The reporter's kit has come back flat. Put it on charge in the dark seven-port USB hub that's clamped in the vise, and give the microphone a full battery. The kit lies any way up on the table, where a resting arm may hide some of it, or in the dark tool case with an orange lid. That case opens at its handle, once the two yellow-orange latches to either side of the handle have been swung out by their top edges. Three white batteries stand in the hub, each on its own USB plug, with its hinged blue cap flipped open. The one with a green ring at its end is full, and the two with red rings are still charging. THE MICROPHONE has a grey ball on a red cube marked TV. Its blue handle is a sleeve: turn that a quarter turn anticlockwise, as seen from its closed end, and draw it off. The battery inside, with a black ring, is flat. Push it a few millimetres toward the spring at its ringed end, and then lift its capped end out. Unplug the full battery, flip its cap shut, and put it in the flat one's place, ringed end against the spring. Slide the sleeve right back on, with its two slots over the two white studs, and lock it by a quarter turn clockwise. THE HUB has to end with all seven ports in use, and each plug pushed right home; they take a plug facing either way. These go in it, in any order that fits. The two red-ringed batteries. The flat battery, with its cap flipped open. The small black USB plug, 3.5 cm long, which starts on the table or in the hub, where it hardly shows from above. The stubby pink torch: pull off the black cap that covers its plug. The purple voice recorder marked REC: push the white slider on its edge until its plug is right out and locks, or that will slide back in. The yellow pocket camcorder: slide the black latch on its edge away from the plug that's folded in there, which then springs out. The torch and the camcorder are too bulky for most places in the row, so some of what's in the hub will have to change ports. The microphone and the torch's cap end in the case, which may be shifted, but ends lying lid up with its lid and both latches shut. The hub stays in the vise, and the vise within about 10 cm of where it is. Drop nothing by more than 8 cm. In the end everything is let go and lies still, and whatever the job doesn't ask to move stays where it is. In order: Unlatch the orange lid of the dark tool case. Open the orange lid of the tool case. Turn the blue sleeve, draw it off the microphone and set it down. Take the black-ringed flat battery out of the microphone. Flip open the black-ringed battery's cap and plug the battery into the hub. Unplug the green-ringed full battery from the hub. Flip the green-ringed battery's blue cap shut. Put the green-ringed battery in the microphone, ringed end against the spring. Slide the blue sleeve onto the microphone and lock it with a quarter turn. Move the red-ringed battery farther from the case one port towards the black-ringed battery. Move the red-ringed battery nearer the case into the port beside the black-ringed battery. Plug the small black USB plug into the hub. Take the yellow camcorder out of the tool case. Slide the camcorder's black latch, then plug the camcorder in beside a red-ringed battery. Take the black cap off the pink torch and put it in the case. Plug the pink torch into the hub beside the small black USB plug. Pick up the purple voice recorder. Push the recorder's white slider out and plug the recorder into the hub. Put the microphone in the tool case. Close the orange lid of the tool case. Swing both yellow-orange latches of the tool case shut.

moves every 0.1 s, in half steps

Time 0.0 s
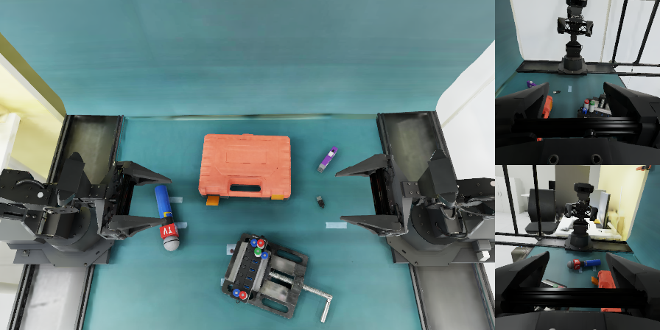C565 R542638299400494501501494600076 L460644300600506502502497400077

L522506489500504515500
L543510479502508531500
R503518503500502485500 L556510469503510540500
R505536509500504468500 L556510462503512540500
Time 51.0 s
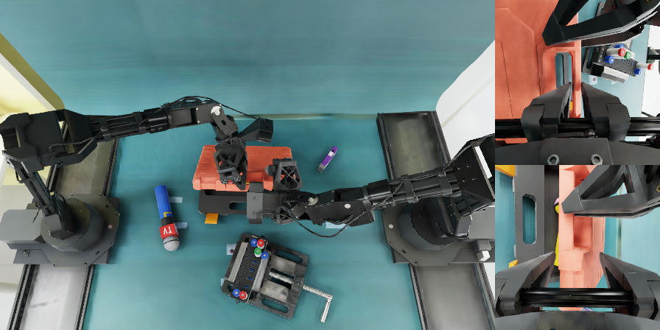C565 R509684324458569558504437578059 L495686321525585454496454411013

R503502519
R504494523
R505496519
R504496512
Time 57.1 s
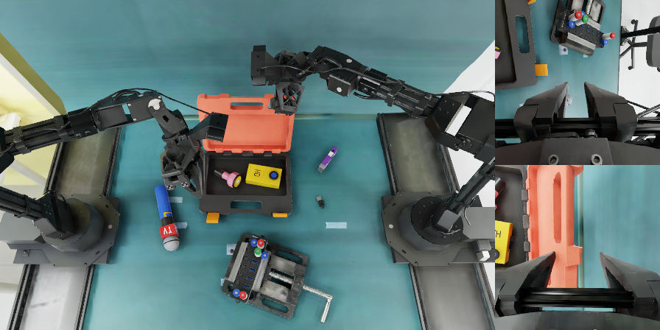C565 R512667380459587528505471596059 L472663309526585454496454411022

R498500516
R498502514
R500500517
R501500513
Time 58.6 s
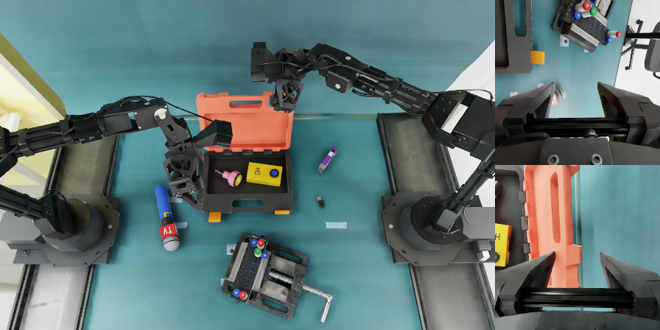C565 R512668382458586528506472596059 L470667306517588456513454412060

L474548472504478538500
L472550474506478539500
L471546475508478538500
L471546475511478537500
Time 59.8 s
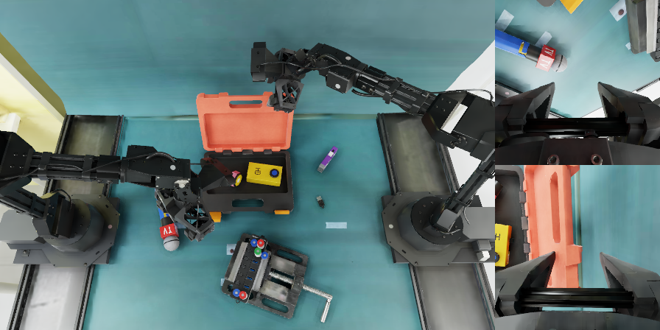C565 R512668382458586528506472596059 L458686295479595479572500431060

R514474493 L467534495530474523500
R526446484 L469532496531476519500
R526446484 L477522499523486513500
R522436468 L478520500522486511500
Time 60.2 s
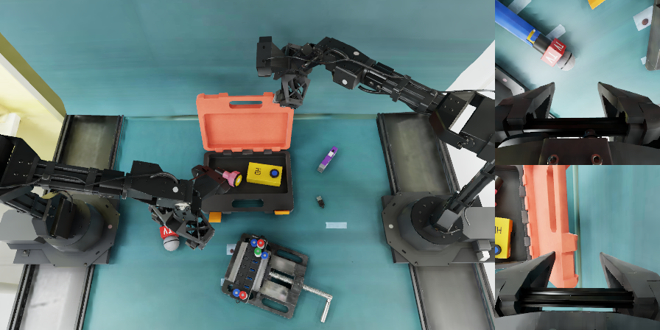C565 R516663382460587528507472596059 L455690293473596489581516443060

R514432443500496504500 L477522504525482512500
R509438435500496506500 L478522502523484512500
R507450419498494506500 L480520503524486510500
R506462405496494505500 L479520504525486508500
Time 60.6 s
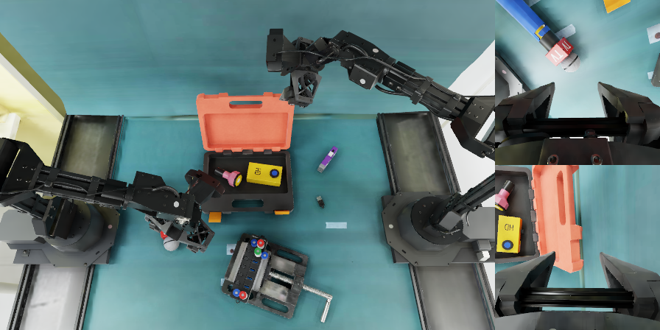C565 R520654375457586529509472596059 L453693293469595498586527456060

R507462397496494505500 L477520504527484509500
R510466394495494507500 L476520505527484507500
R517474395495494507500 L477520508528484505500
R517478395495494507500 L480518507528484505500
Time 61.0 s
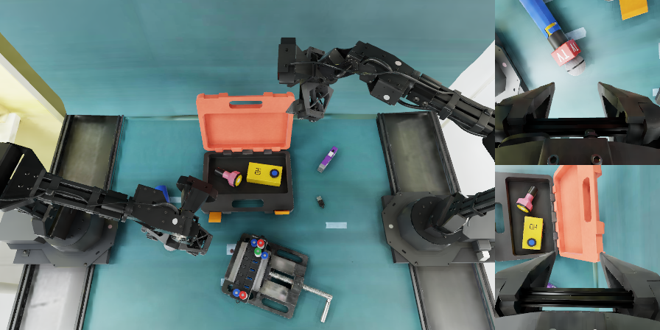C565 R523648361454584528509474596059 L450695292467594508589534470060

R520486396496494505500 L480520507529484503500
R522490397496494505500 L479518509527486502500
R524496398494494504500 L479518509528486500500
R529500402493494506500 L481518510529486499500
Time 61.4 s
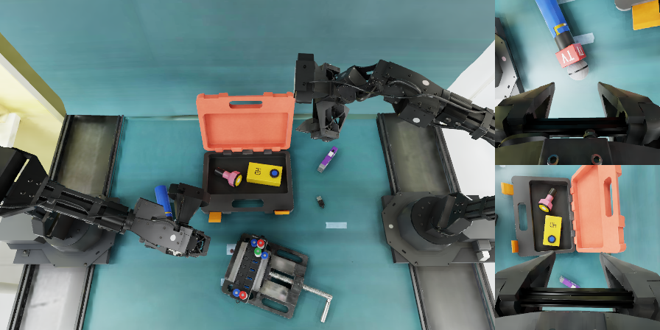C565 R527645347450583526510476597059 L449698292466592518592536486060

R531508402493492506500 L483516510529486497500
R533514403491492505500 L483516510529486497500
R536520405491494505500 L482516512529486497500
R539524408491494505500 L484516513528488494500
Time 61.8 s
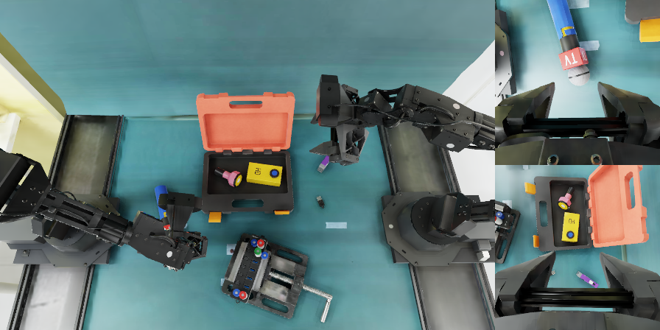C565 R534645333445581522510480597059 L447700293467590528594534501060

R540528411491492505500 L484516513528488494500
R543534414490492504500 L484516513529488492500
R546540417490492503500 L483516515530490490500
R546542419490494503500 L486516514528490490500
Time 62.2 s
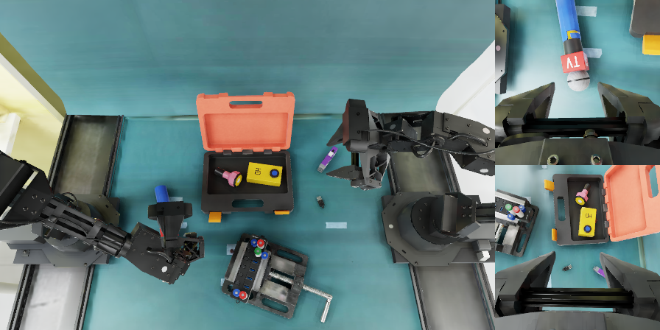C565 R542648321441578518510485598059 L446702293471588538596526514060

R547546422490492503500 L485518516526490489500
R549552427488490502500 L486516518527490487500
R548552435488492502500 L484516517527492487500
R533544451492494499500 L488510514520496493500
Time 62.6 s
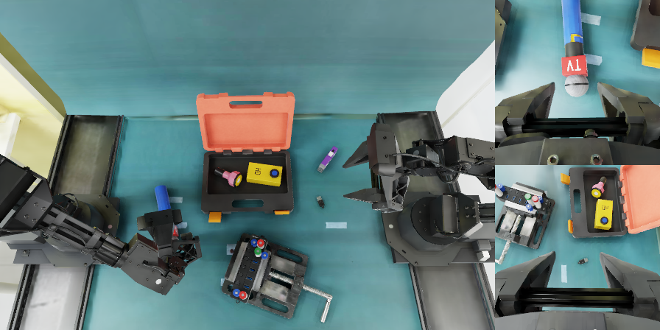C565 R550653311437576513509491599059 L445704294475585547596515524060

R527542459493492497500 L488510514517498494500
R525542465494492498500 L487510516516498493500
R527542466493494497500 L490510515513498494500
R522538468493494497500 L490508515512498496500
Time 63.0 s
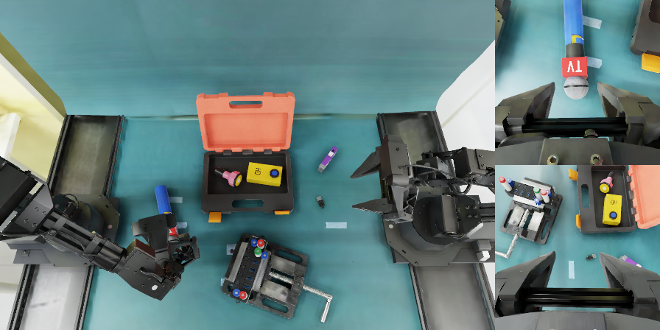C565 R555657307435575510508494599059 L444706295478583551596508528060

R518536473495494496500 L490508515512498496500
R514532476495494496500 L490506513512500498500
R512530475496492494500 L490506513510500497500
R512530477496494494500 L490504513510500497500
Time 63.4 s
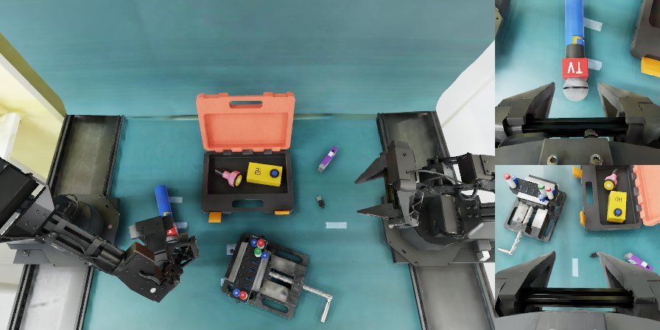C565 R558659305433574508508496600059 L444707295480582554595504530060

R511532478496494494500 L490504513509500499500
R513532479497494492500 L491504511509500499500
R507526483499494493500 L490504513508500501500
R504524484499494493500 L491502511508502501500
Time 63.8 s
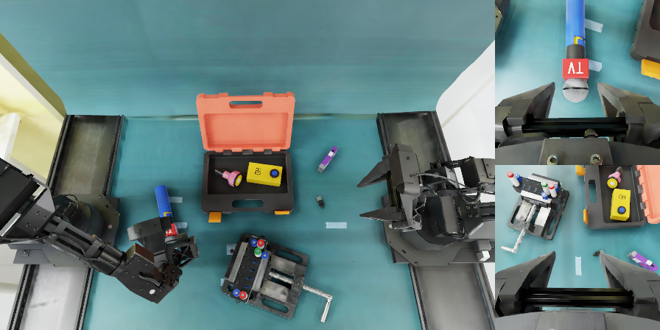C565 R559660304433574507507497600059 L444707295480581555595502531060

R503524486499494493500 L493500512506502502500
R503522488499496493500 L491500511506504502500
R500522489499496493500 L490502513506502502500
R501522487499494491500 L494500509
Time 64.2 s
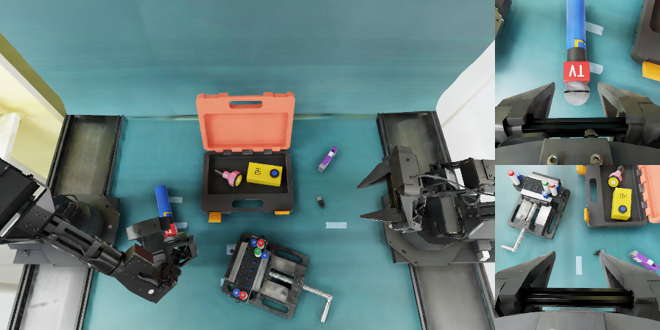C565 R559661303433574506507497600059 L443707297480580556595502530060

R499516491499496493500 L498500506
R500512494
R501504498
R501504498
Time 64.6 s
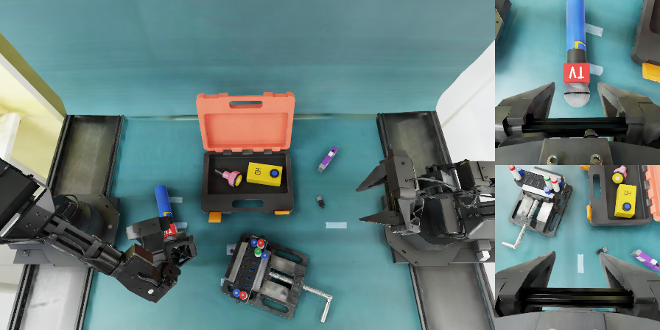C565 R559662302435576505505498600059 L443707297480580557595502530060

hold
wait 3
L497514507503500503500
L497526514505498504500
L497528512
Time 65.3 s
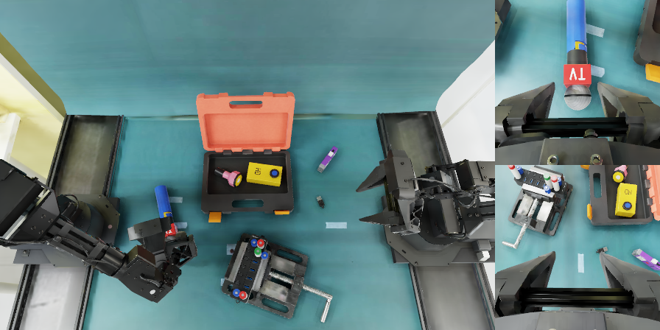C565 R559663302435576505505498600059 L442710298479578559595503530060

L498524514
L498522516
L498520516
L497518514
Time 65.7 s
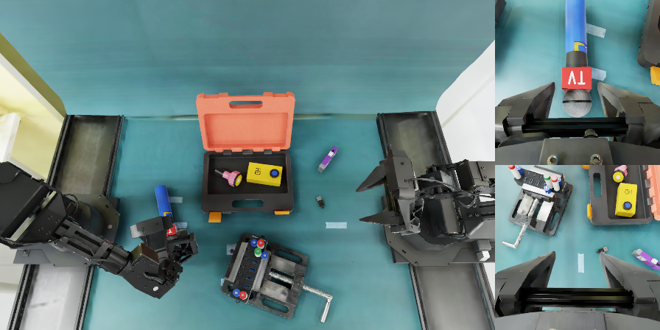C565 R559663302435576505505498600059 L442713300479578559595503530060

L497516514
L497516514
L497516514
L498512510
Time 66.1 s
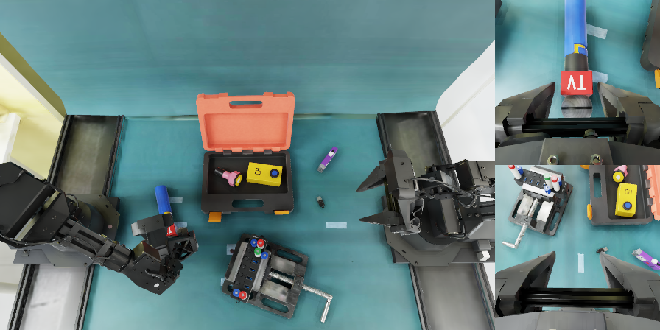C565 R559663302435576505505498600059 L441715302479578559595503530060

L497508507
L499504504
L501502503
L501502503
L501502503
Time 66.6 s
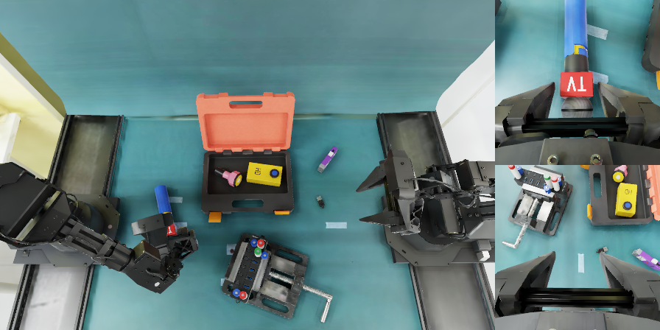C565 R559663302435576505505498600059 L441716303479578559595503530060

L499502502
hold
hold
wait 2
L499500502500500500460
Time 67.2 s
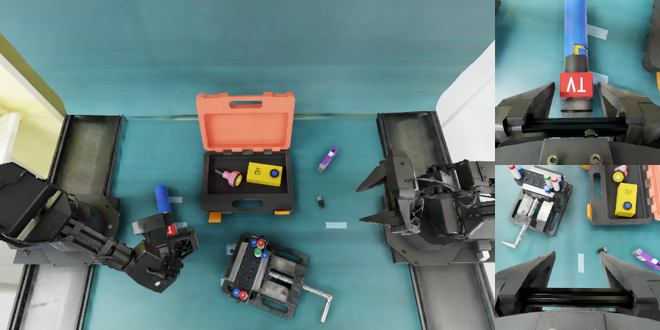C565 R559663302435576505505498600059 L441716303479578559595503531054

L500500500500500500460
L500500500500500500460
L500500500500500500460
L500500500500500500460
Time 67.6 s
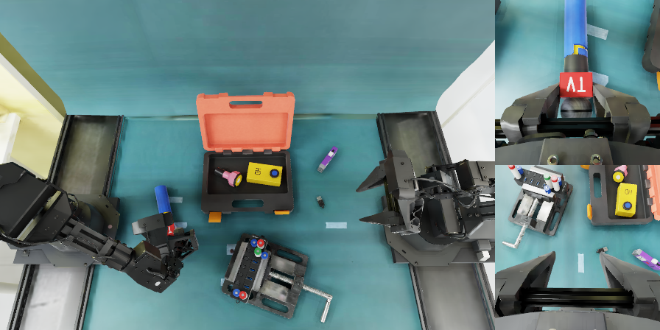C565 R559663302435576505505498600059 L441716303479578559595503531040

L500500500500500500460
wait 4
L500470500
L500440500
L502438501
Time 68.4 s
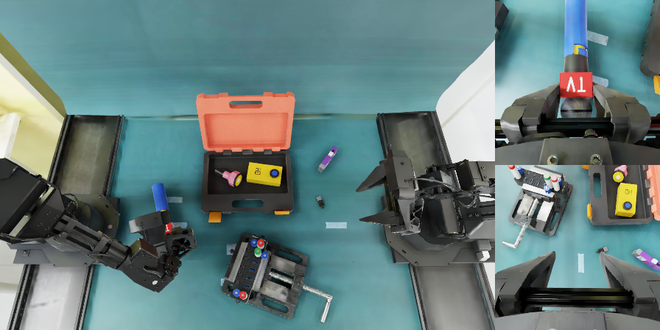C565 R559663302435576505505498600059 L440711303478577559595504531040

L512434503500506496490
L525424503500514494490
L525432503501514492490
L534432507503524493490
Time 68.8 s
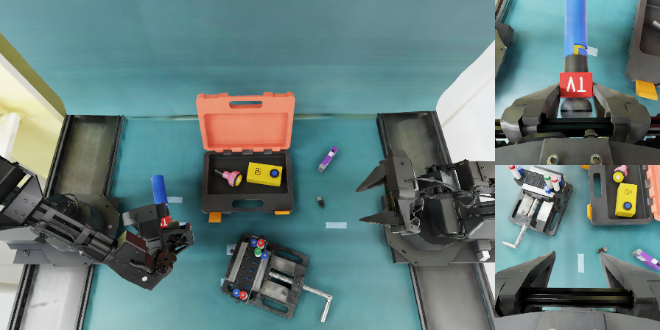C565 R559663302435576505505498600059 L442701305482577561597502525040

L542426508504534491490
L538440507504530491490
L539438505506534490490
L542432508510540491490
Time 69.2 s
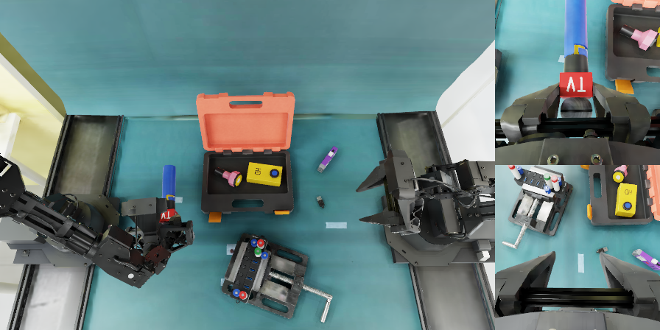C565 R559663302435576505505498600059 L447691307497576565600499507040

R475468498487508501500 L546424510512546492490
R448438496474516500500 L544424509514546493490
R427414499467522502500 L541426510516546492490
R420406500464524505500 L538428507518546492490
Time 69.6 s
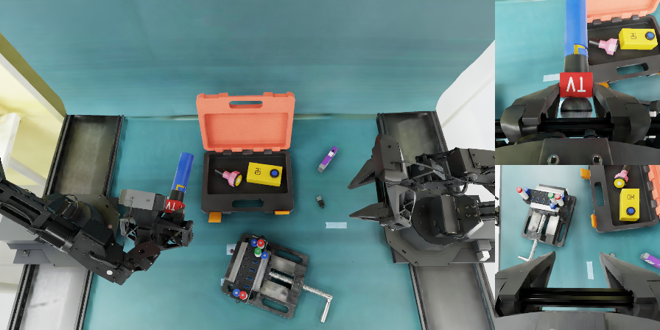C565 R550654302436577500514512598059 L454679309516570570598497480040

R425414504465520505500 L535436503519542495490
R432424507470518505500 L532444502519538497490
R441430508473516504500 L529450499517532496490
R441432508474514505500 L525452497517532496490
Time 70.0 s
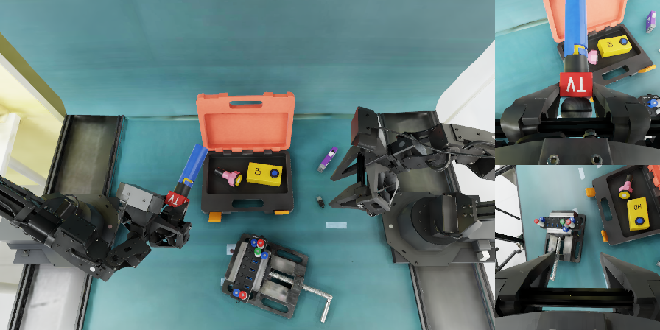C565 R538643304435576493525529592059 L458670311531563571592499461040

R437432511474514507500 L525448497517532494490
R438434514474514507500 L526450495517530496490
R438434516473514508500 L524450495519530497490
R436434519475512509500 L522450494520530497490
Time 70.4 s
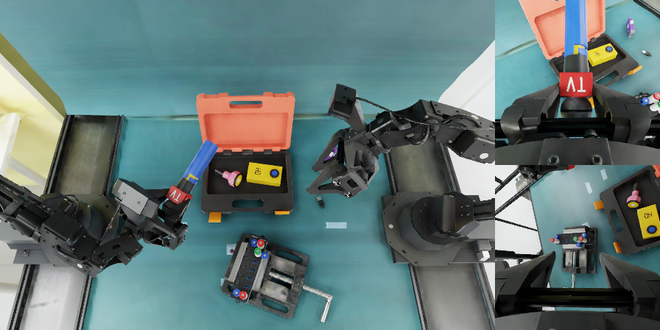C565 R527634307433573487532544584059 L461663311543556571584503447040

R436436519475512509500 L523448492521530496490
R435438521475510509500 L521448491521528496490
R435440523475510509500 L519446490521528496490
R436440524475510509500 L519446490523528496490
